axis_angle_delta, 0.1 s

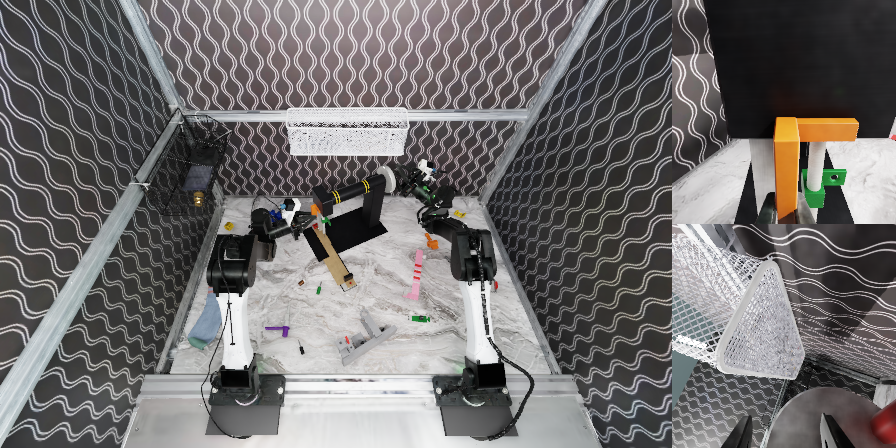R 636 -148 256, 58 74 35, 34 17 -93, 41. L 513 151 151, 47 -89 -1, -89 -47 0, 10. Camera -125 62 900, 63 0 -78, 0 -100 0

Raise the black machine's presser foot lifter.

right position: -0.1 -0.1 0.2; rotation: 0.32 -0.94 -0.12 0.4; gripper: 4.0
left position: -0.2 -0.1 0.1; rotation: -0.47 0.88 0.00 7.3; gripper: 0.3
